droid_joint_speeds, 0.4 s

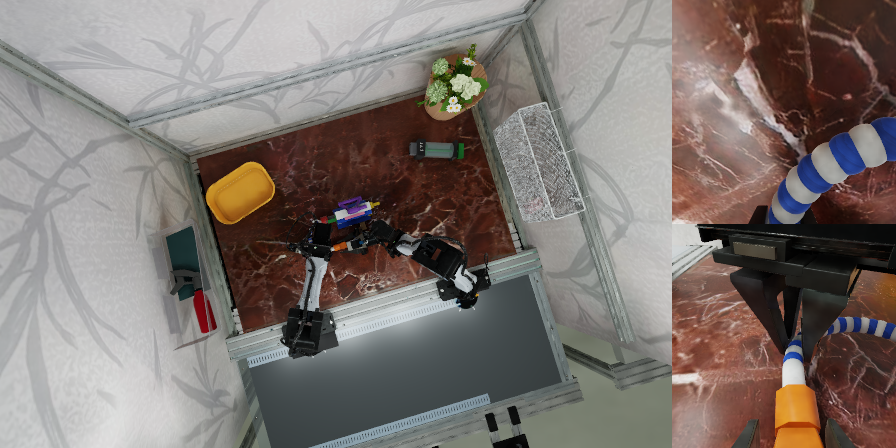R joints 43 129 50 59 -46 -18, 263 102 37, -2 97 -24, 100 3 4, 36. L joints -25 100 59 -48 1 -91, 268 180 37, 1 -1 -100, 91 -41 2, 15. Camera 285 116 1378, 5 -1 -100, -27 -96 0

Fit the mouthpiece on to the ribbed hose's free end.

[0.00, 0.00, 0.00, 0.01, 0.00, 0.00, 0.63, 0.00, -0.01, -0.01, 0.01, 0.01, 0.01, 1.00]
